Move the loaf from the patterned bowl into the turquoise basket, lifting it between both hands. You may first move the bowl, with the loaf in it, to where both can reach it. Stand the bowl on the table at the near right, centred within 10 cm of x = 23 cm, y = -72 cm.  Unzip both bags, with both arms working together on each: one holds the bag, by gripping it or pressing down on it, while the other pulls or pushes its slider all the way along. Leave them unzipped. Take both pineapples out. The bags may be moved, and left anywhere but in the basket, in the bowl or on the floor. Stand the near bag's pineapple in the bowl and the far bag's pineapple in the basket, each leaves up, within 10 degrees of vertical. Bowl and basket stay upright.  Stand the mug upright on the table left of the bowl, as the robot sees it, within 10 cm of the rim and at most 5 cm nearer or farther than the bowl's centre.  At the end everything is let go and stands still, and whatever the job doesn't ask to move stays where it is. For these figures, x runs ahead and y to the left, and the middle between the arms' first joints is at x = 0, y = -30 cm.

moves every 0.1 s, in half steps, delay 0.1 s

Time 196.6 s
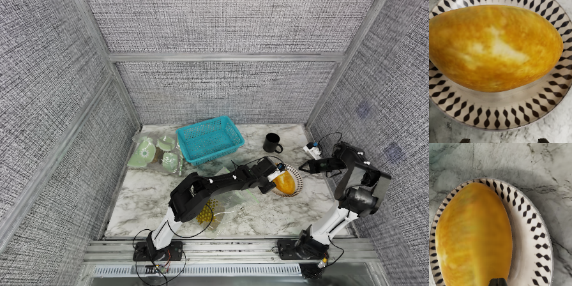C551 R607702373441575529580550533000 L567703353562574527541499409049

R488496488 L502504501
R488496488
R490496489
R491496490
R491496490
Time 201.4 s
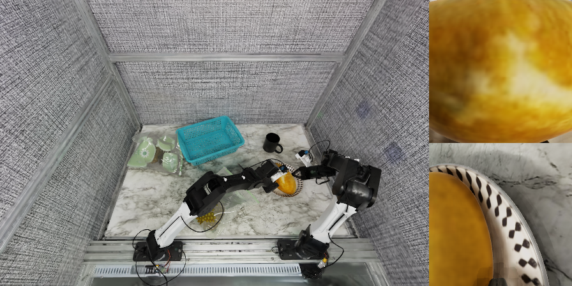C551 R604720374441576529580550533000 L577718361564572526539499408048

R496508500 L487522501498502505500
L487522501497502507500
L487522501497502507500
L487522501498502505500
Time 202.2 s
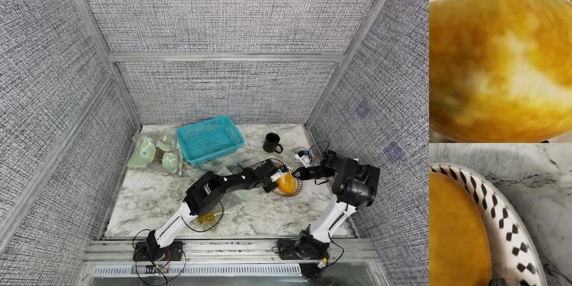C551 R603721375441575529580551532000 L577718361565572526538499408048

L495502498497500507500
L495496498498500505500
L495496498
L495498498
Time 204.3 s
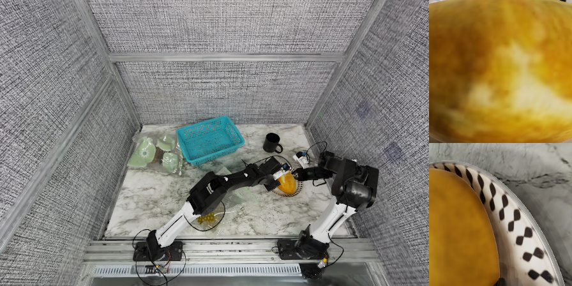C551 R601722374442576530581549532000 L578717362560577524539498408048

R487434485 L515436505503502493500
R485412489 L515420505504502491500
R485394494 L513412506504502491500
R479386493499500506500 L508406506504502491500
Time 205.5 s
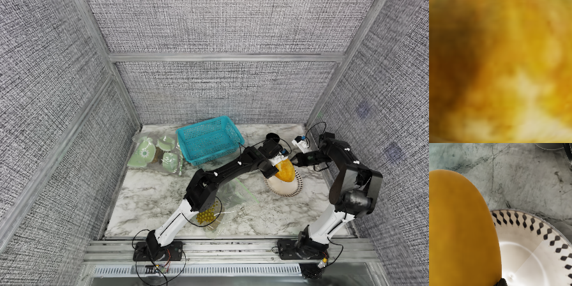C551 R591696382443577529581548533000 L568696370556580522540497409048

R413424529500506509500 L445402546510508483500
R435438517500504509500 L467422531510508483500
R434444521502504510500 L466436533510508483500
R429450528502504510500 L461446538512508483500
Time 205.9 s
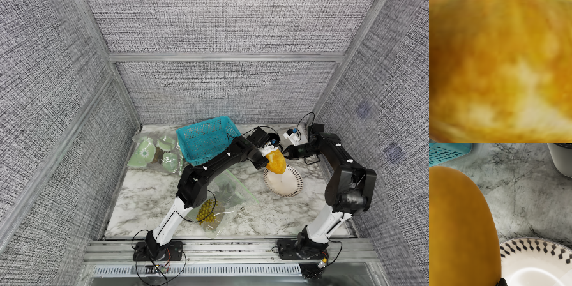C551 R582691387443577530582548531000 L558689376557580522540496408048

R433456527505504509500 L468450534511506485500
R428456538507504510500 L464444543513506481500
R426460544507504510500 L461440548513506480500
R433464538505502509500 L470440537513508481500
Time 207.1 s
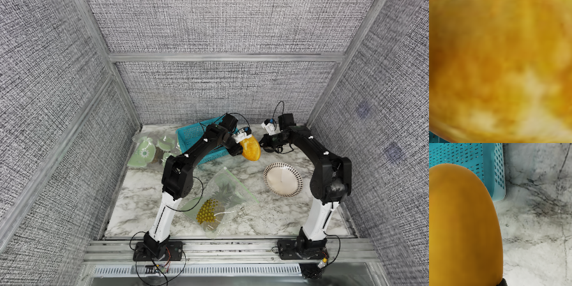C551 R555690403443575533582550528000 L529690395556580522541496409048

R430452544513500510500 L471446526511510485500
R425452546513500510500 L467450529511512485500
R423452547513502510500 L460456535510512487500
R430450545513502510500 L470460528508510486500
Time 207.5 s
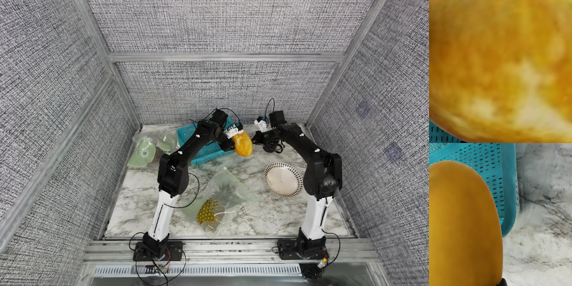C551 R545690410442574534581551527000 L521686401558578523540497409048

R426452548515502511500 L467472529507512488500
R421452550515502511500 L459490532503512488500
R433450547516500509500 L471496522501512492500
R428448549519500513500 L467502525500512489500
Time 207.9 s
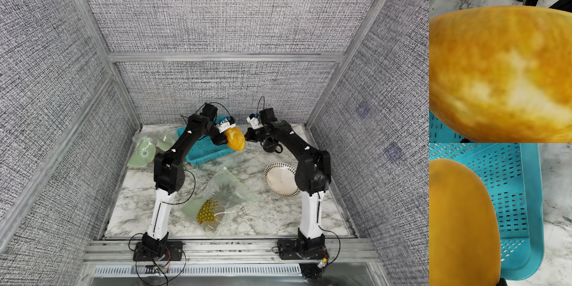C551 R536691416442573536581552527000 L511683408560576526540500408048

R423448551519502513500 L459504528501510487500
R436446546519502513500 L471502520501510487500
R428448549520502513500 L468504523502510486500
R425450552521502516500 L461504529505512485500
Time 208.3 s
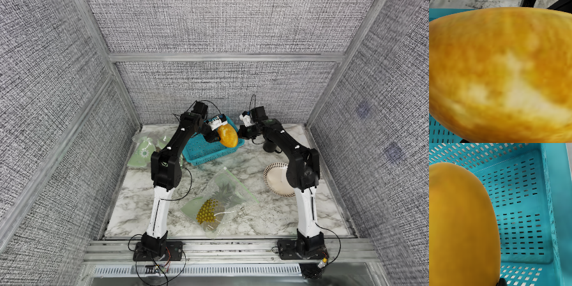C551 R527692421441571537580553527000 L502685413561575526541499409048

R440446548522502514500 L475500522504512486500
R432450549523502517500 L472504525505512485500
R427450551523502517500 L465508526504512482500
R421452559527502518500 L461516529504510482500
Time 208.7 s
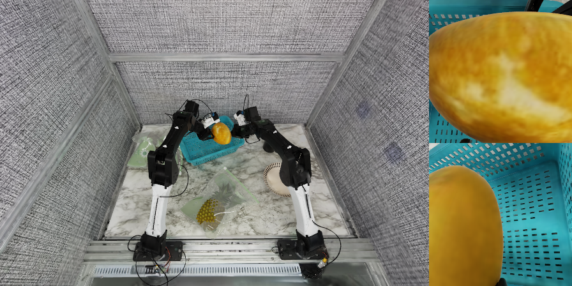C551 R519694427439568540579555528000 L495686419564572527539500408048

R422460557526502520500 L460522531504510482500
R431470546522502519500 L466530527504510486500
R440472546521502516500 L476532524504512491500
R452476540521502516500 L486538516504510495500
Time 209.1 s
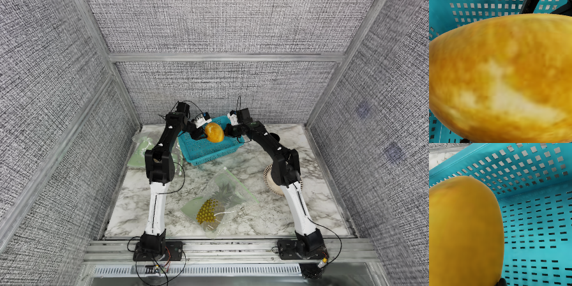C551 R509700432436564542577557529000 L485692425566570528540499408048

R460480537522500514500 L493544510502510501500
R467484529519500513500 L500552500498510504500
R471494526517500510500 L498562504498508505500
R477502523514500508500 L497566503498506510500
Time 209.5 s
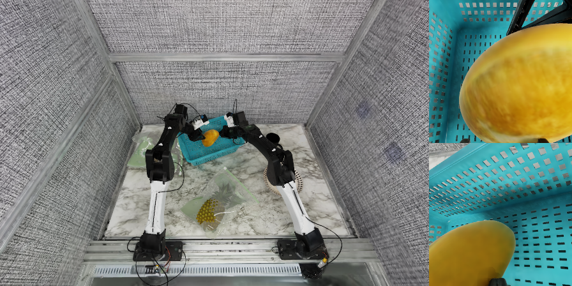C551 R505705435435562544575558531000 L483699426566571525537499407048

R484506521513500506500 L494562504497504512500
R489506519509500504500 L496560500499504513500
R492508518508500501500 L497562497496504514500
R494514515506500501500 L500564496496504514500
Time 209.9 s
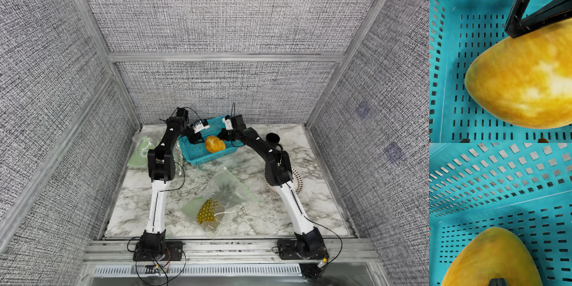C551 R504711436434561544575558531000 L481707427561575525537501407048

R494518513505500498500 L503566493494504513500
R498522510503498497500 L506570492494504515500
R498524510502498495500 L505566489493504512500
R497516507 L505554489493504510500
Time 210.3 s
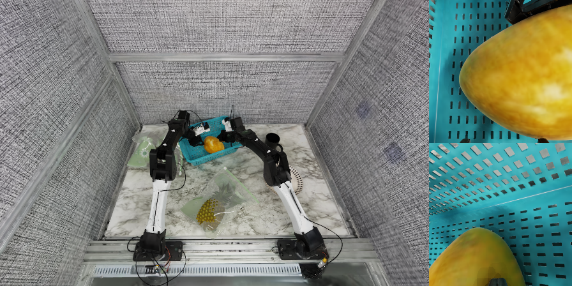C551 R503715437435562544576558531000 L481714428556579524537502407048

R500508504 L501540487495504507500
R503502499 L498534484497504503500
R504496500 L497530483495504502500
R506496501 L493520482
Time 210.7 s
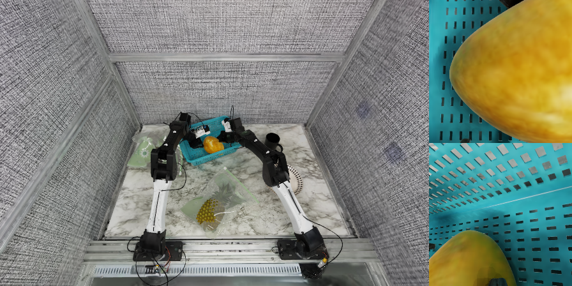C551 R503717438435562544576557531000 L479720426553582522537500407048

R506494501 L491500490
R507494503 L489500486
R509492504 L488492488
R508490506 L484486491
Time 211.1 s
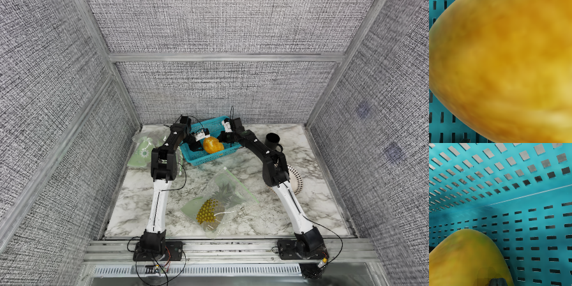C551 R504717437436563543576557531000 L479723425553582520536499407048

R507490505 L485480494
R505488504 L488480493
R503488503 L492480494
R503488503 L492480492
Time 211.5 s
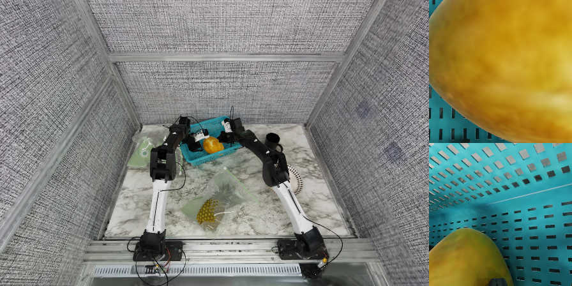C551 R504717437436563543576556531000 L478723425554582520535500406048

R505488504 L492480492
R505488504 L492480492
R505488504 L492480492
R503488503 L492480492
R505488504 L492480492
R505488504 L492480492
R505488504 L493480495
R503488503 L497480497
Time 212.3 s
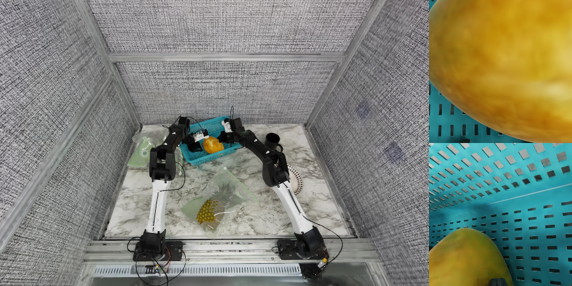C551 R504717437436563543576556531000 L478723424554582520535500406048

R505488504 L498480495
R505488504 L498480495
R503488503 L498480495
R503488503 L499480497
R503488503 L499480497
R503488503 L499480497
R503488503 L499480497
R503488503 L499480497
R503488503 L493458495
R503488503 L486438492
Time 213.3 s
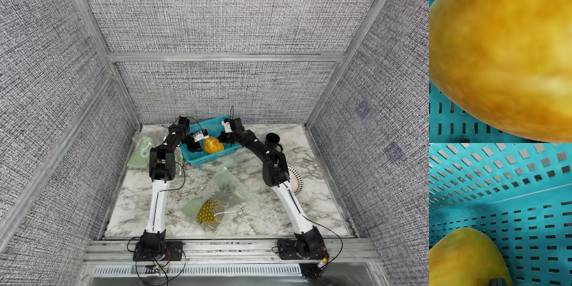C551 R504718437436563543576556532000 L477723424554582520535500406048

R512466499 L481408487506500496500
R518442493 L479384488513500495500
R527410484507500505500 L480358485520502494500
R531368479514500508500 L483352475524502491500
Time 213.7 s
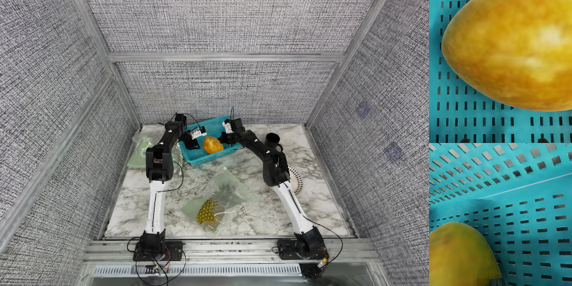C551 R506721434437567540578556529000 L473710423553581525536505407048

R538318479528500515500 L488370458518502493500
R541278487543502521500 L490388443513502495500
R547284477543506517500 L495416428504500500487
R550304465540510509500 L497438413495498507487
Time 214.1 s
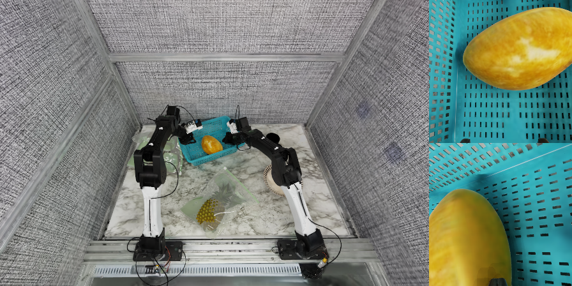C551 R514705426437565542577556530000 L470691415554578531536512408043

R558350443525516493500 L495460397486496511482
R568390425511522481500 L492470389479494517489
R578416412500528470500 L494480379474492519484
R583432401494530464500 L499482375471492520489
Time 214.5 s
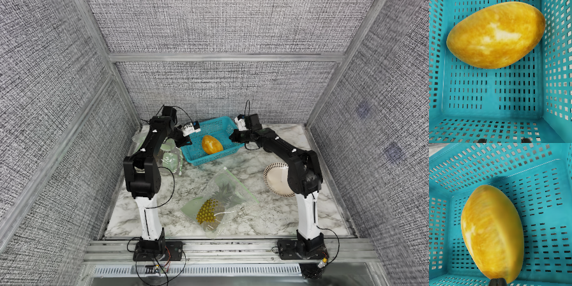C551 R524691414445568548583550525000 L468684400547583528538510408021

R585442391489532460500 L499490373471490520487
R586448385487534459500 L499494375471488520492
R591462389485536460500 L499506379473488521490
R594476391485536460500 L502516383476488520495
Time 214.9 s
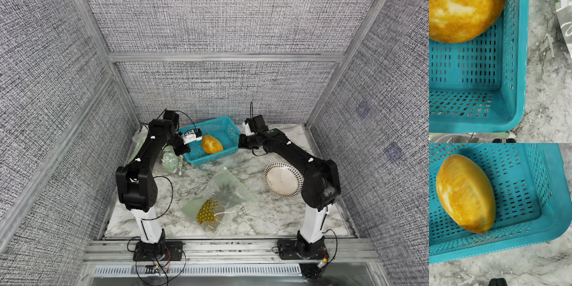C551 R535685397466581547594533511000 L468681382538590520540504408000

R594506402487536461500 L505530389479488519500
R591530409488536462500 L509538395482488516500
R581558425494534464500 L512544403486488516500
R575572439499534467500 L514548408489488515500
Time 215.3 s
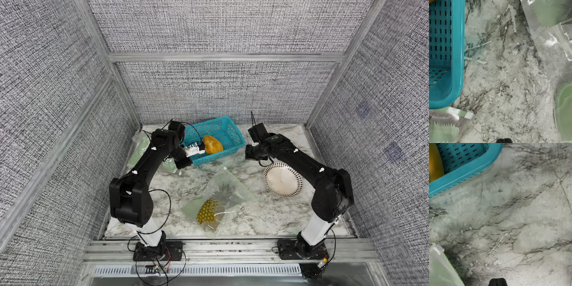C551 R547693380489592538599513495000 L470687364530595511542498409000

R561574461505530474500 L518550416494488513500
R545564483513526481500 L520550421497488512500
R525550509521518492500 L519550423497488512500
R511548520523514497500 L520548426497486512500
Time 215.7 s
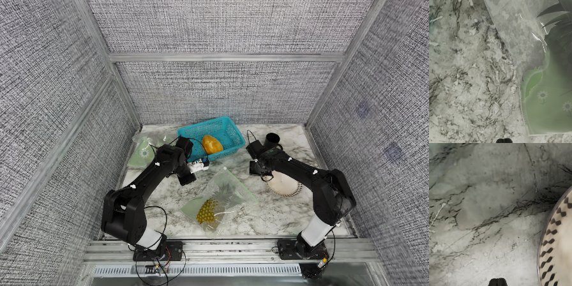C551 R556710370507595531599498486000 L473695348523597508543497410000

R501550527523510502500 L513532456499488508500
R497554531521508503500 L505516483500488504500
R500538529518506504500 L503504503504490502500
R505518528518506504500 L501502503502492501500
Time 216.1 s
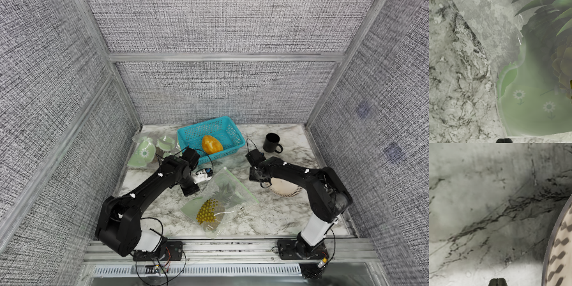C551 R558722369508594533599497484000 L474699342520598508545498411000

R517494525520506504500 L498504499499494502500
R528486521518506504500 L499502497
R546480516514506502500 L499504497
R550472516516504503500 L499504497
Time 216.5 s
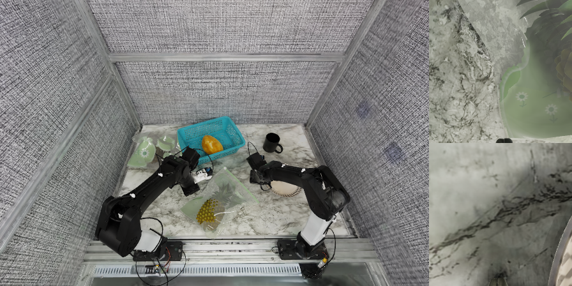C551 R561725370508594534598498483000 L474699343520598508546498411000

R555472509514502502500 L499504497
R557472505513502501500 L499504497
R559474504513502501500 L499502497
R562474503511502500500 L499502497
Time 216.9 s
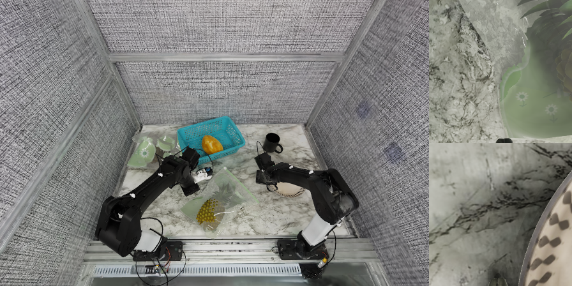C551 R569724369507593536598499482000 L474699343519598508547498412000

R560476503511500500500 L499502497
R560476503511500500500 L500502496
R560476503512500499500 L500502496
R561476501512500499500 L500502496
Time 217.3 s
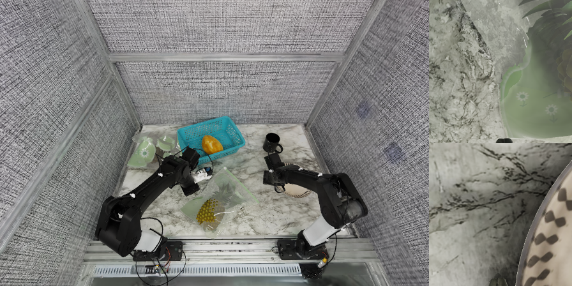C551 R577724367507593535598500482000 L474699343519598509548498412000

R561476501512500499500 L500502496
R561478501512500499500 L500502496
R560478503512500499500 L500502496
R561480501510500498500
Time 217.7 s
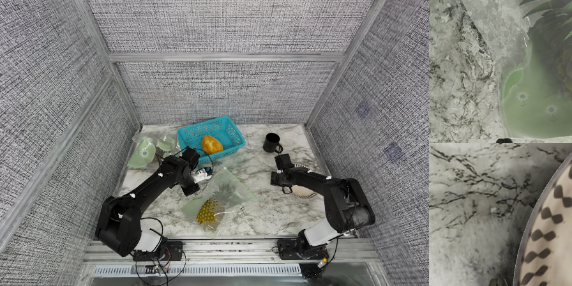C551 R586724366506593536598501482000 L474699343519598509548498412000

R561478501510500498500
R561478501511500496500
R559478500512500497500
R560480498511500496500
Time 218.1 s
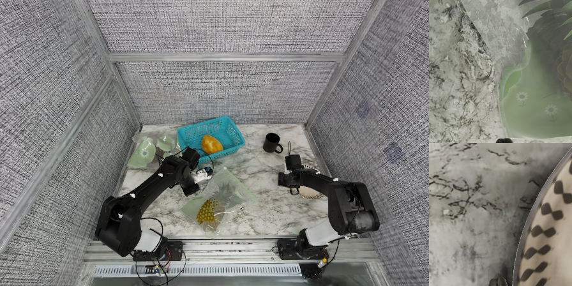C551 R595724364506593536598501482000 L474699343519598509548498412000

R538480504511500496500
R516480509511500496500
R487474514512500497500
R473468516512502497500
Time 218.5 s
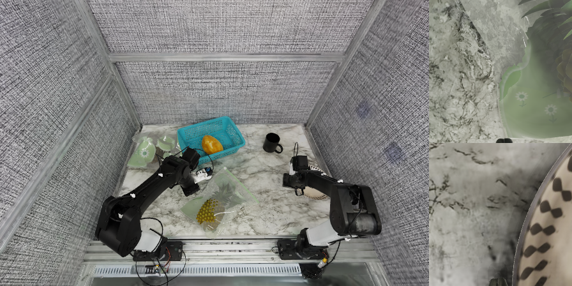C551 R598724364506593535598501482000 L474699343519598508548498412000

R473438516512502497500
R484410517512506497500
R490384517516504494500
R489378510518502493500
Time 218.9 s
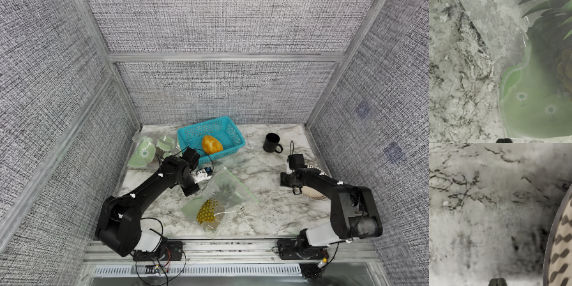C551 R594716365505593537599501485000 L474699343519598508548498412000

R472394483522492486514
R463410466524484480509
R449420451533474471517
R445434441537470466509
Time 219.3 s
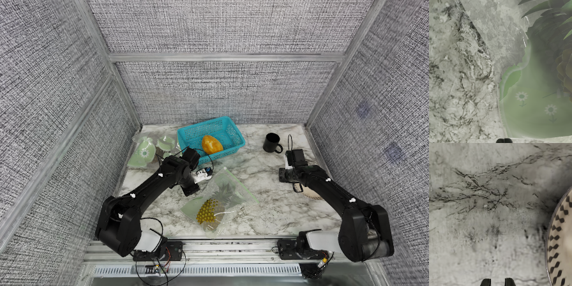C551 R585702362506588548600495497013 L474699343519598508548498412000

R445442436541468461516
R446440443545468458511
R449438447548470460516
R453438449550470461511
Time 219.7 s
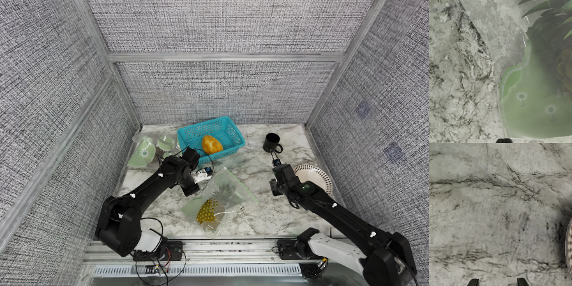C551 R570696351505577564595476522033 L474699343519598508548498412000

R456446446552472462515
R459452445553476464510
R458464442554478467512
R459470440557478470508
